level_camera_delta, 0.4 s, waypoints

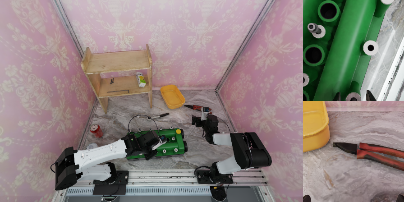R 353 797 503, -3 44 90, 100 2 3, 95. L 13 760 245, 41 89 20, 43 0 -90, 30. Camera 885, 0 77 63, 100 0 0

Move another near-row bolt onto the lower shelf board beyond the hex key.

R500500500 L490509495498499504501
